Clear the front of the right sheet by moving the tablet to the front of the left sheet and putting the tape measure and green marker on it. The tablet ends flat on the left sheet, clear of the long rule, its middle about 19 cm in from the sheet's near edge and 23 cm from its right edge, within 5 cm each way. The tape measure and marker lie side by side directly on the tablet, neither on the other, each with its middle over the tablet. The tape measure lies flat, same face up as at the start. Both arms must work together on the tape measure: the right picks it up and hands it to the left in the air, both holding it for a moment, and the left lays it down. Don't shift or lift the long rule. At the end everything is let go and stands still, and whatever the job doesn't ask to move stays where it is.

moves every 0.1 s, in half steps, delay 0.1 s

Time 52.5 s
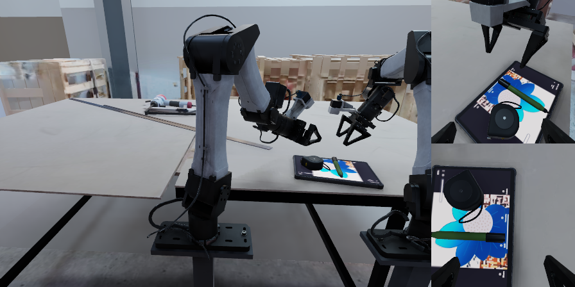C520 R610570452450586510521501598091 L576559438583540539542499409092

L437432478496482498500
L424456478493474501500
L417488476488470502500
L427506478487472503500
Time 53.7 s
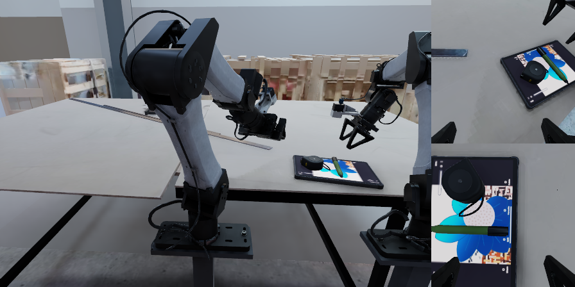C520 R614574449453588508523503597091 L542559432554559561578493438092

R579506438496500459500 L429506484492470499500
R585506436496500456500 L425506483493468501500
R588512433495500454500 L426506481493468501500
R583512437494500456500 L430506483493470501500
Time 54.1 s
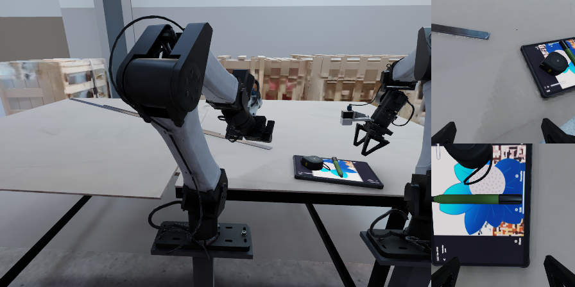C520 R625577440469595505526503597091 L529562430538566565589493454092

R582516438492500457500 L426510484491468502500
R581520441495500457500 L422512482490466503500
R569518449494498463500 L433510483491470502500
R559526458496498467500 L432510482493468504500
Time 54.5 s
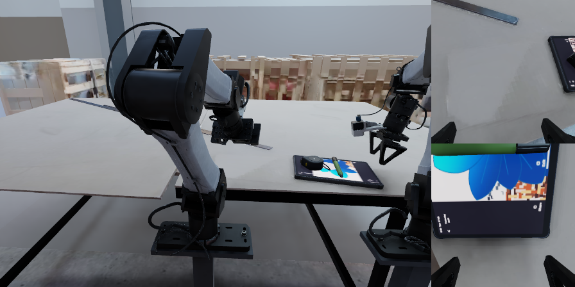C520 R634581432482598502527503596091 L518565428525572565595495469092

R551534470498496470500 L428512483493468504500
R540532473499498474500 L435510485496470501500
R533528480502498480500 L437510485496472501500
R528520489504498483500 L447508487496476501500
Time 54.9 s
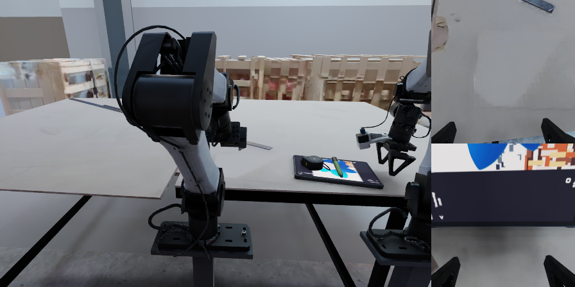C520 R639587428491600499527504596091 L506568425510577563599498487092

R522518492503498485500 L451504489498478501500
R516516491501498489500 L459502492500480500500
R515512490499498490500 L475498498504486499500
R511512488498498491500 L479496500504490499500
